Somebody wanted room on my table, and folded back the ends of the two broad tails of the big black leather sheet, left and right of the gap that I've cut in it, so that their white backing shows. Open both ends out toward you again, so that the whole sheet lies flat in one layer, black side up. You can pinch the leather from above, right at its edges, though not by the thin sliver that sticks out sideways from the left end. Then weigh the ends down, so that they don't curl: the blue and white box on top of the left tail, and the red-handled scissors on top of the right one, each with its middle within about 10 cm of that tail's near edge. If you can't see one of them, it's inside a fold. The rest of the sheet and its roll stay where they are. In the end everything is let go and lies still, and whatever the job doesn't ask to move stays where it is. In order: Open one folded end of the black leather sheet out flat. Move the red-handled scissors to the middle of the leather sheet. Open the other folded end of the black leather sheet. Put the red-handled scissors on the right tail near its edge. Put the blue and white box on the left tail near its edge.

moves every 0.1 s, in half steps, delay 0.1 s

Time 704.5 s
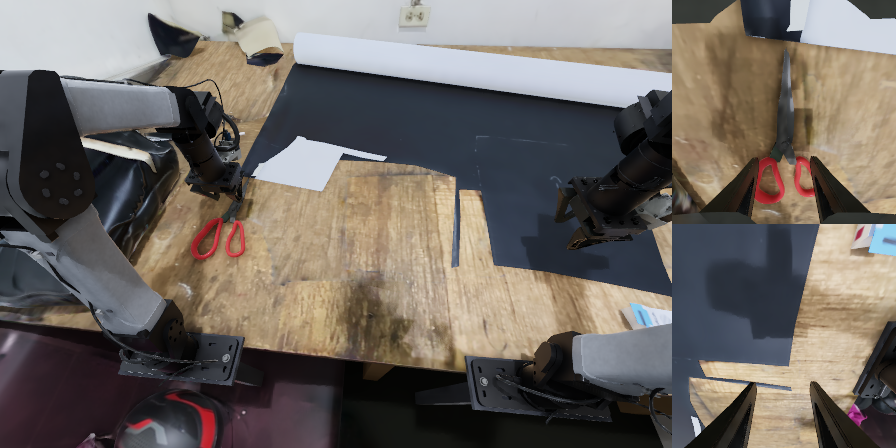C557 R606609312506600498494498400055 L433627350501600505599499484055

L498556474486500500500
L498556474486500500500
L498556474486500500500
L497554472486500500500
L498552474486500500500
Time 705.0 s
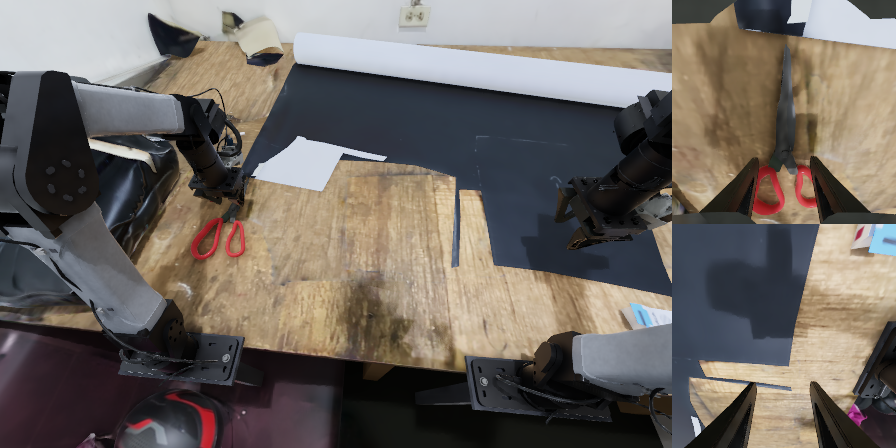C557 R606609312506600498494498400055 L433631350501600505599499484055

L498548474486500500500
L498544474486500500500
L497540472486500500500
L498540474488500500500
L498540474488500500500
L498538474488500500500
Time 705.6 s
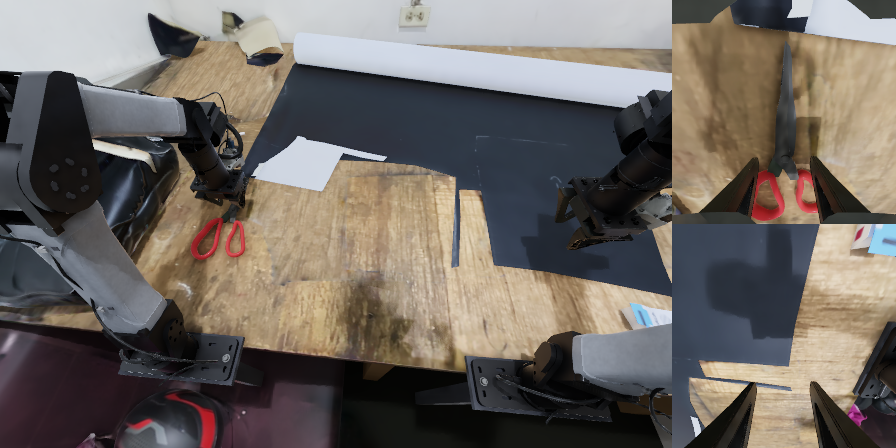C557 R606609312506600498494498400055 L433633350501600505599499484055

L498530478488500500500
L498516488494500501500
L499506496
hold
hold
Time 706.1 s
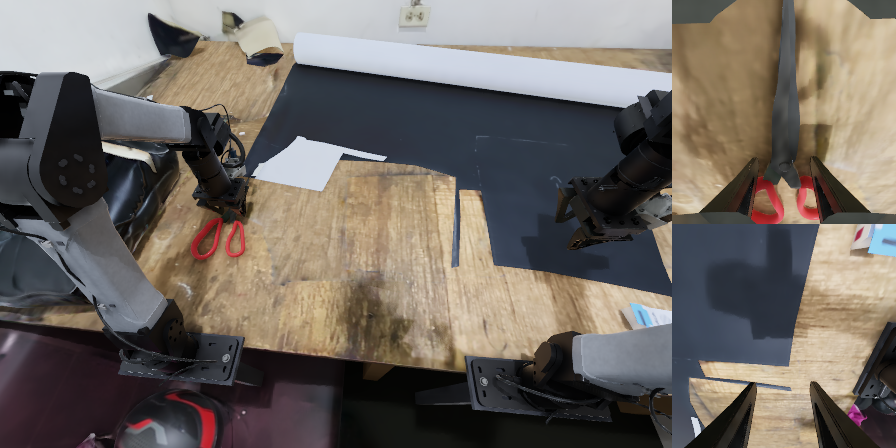C557 R606609312506600498494498400055 L433637347501600499599499485055

L500502500500500500460
L500502500500500500460
L504502497500500498463
L502502500500500498463
L502502498500500498463
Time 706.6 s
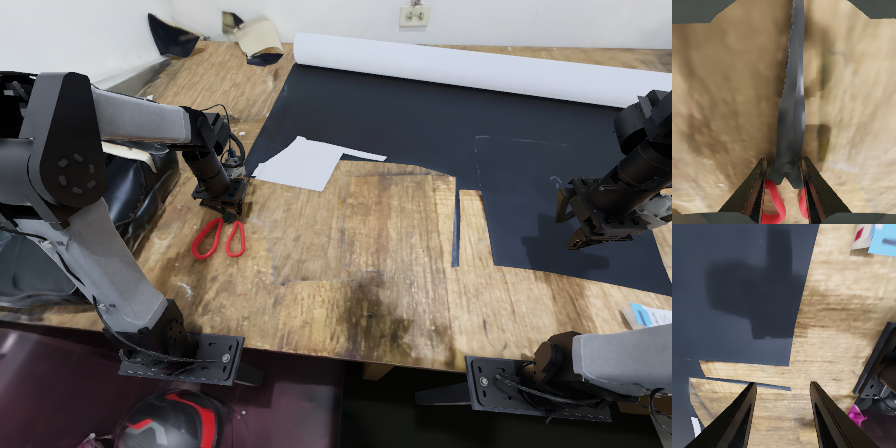C557 R606609312506600498494498400055 L432637347500600500599500485038

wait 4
L502494498
L502488498
L502480500
L502472500
L503466504
L503458504
L502460514506500501490
L500460522510500500490
L500460526512500500490
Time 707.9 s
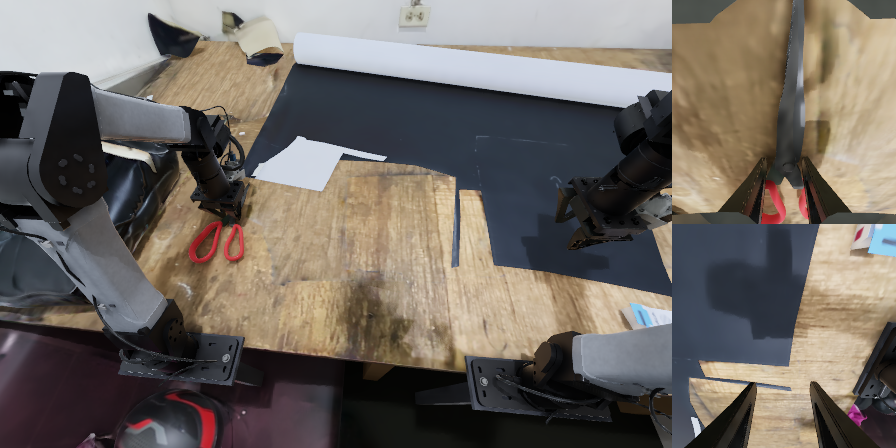C557 R606609312506600498494498400055 L432636344501600495599498485038

L500460526512500500490
L500460526512500500490
L500460526512500500490
L500464524512500500490
L501474516508500501490
L499486506
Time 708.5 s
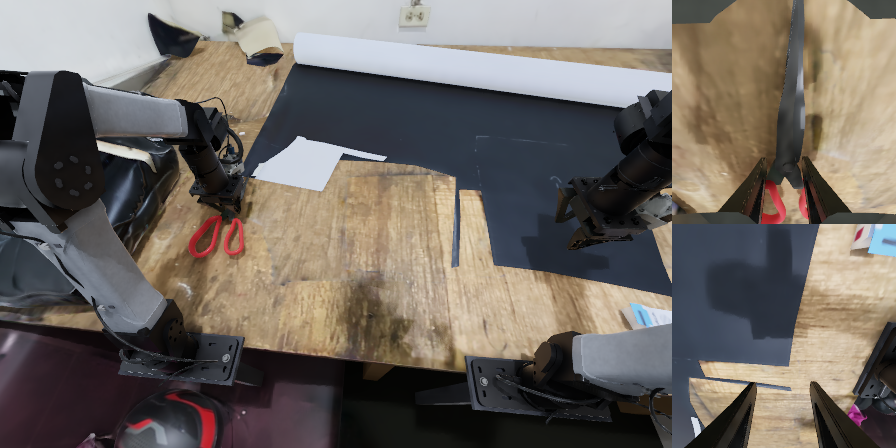C557 R606609312506600498494498400055 L433633347501600499599499485038

L498496502
hold
hold
hold
L518494497500506502490
L537488494500510500490
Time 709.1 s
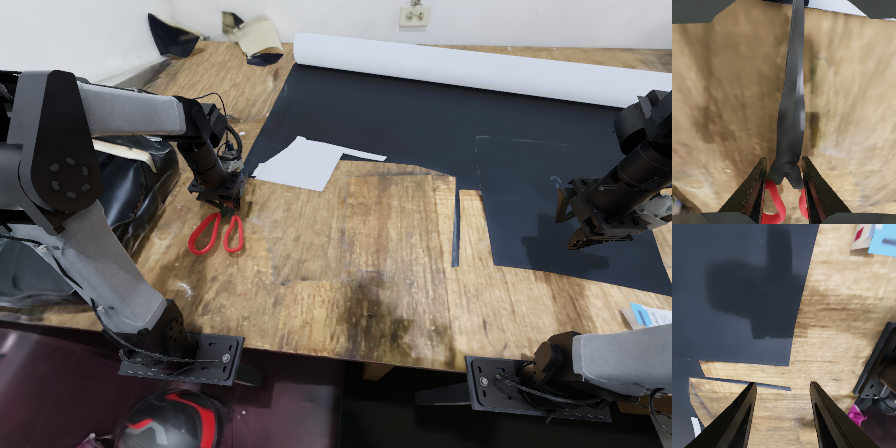C557 R606609312506600498494498400055 L433632347501600499599499485038

L561482491502518500490
L582476492502522500490
L570480494502518500490
L570482492502516500490
L573484489502516500490
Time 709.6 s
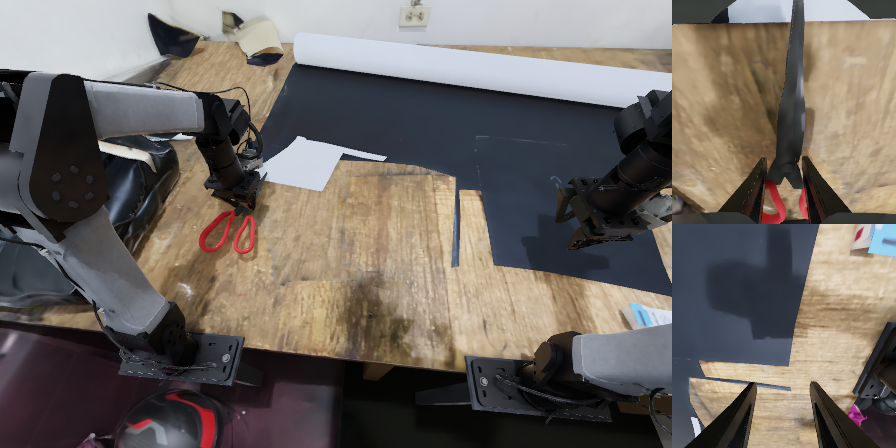C557 R606609312506600498494498400055 L444628346501600499596499472038

L587482485502520500490
L563486491502514500490
L563490491500512500490
L569492490500514500490
L585494487500518500490
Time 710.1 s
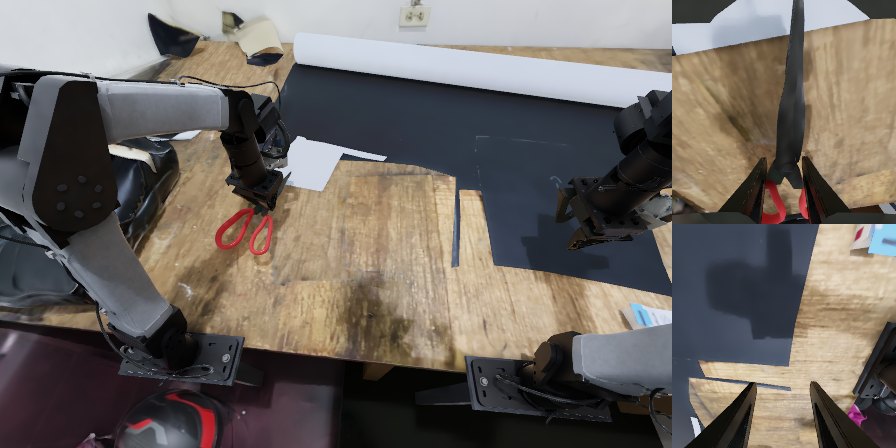C557 R606609312506600498494498400055 L459624344502600501591499458038

L565502489498514500490
L562512485494514503490
L568518482493516505490
L584520481493520505490
L564522485494514503490
